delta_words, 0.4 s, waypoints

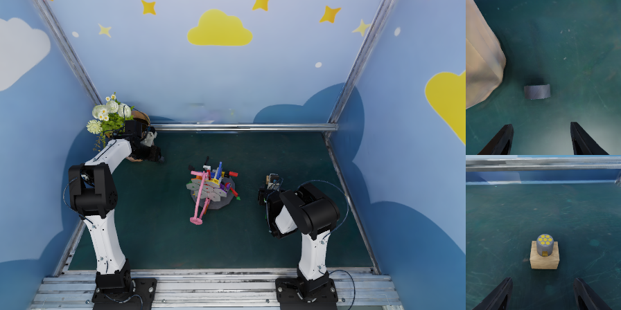R 172 845 511, 10 36 93, 99 -1 -10, 60. L -366 793 648, 10 88 47, 98 -2 -17, 60. Camera 889, 0 77 63, 100 0 0

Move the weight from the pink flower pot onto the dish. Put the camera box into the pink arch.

R right 1 tipleft 1 open 1 L left 3 down 18 away 9 tipnear 1 ccw 2 tipleft 1 open 1
